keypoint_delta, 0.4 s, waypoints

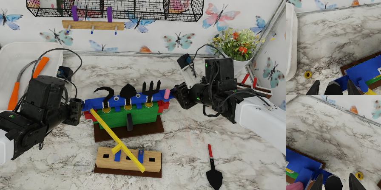R 149 544 432, -43 65 63, 83 0 56, 42. L -173 543 363, 14 65 75, 98 0 -19, 43. Camera 698, 5 80 60, 100 -6 0

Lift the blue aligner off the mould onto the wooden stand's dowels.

R499500500534498523465498476 L500500500458500508543500492
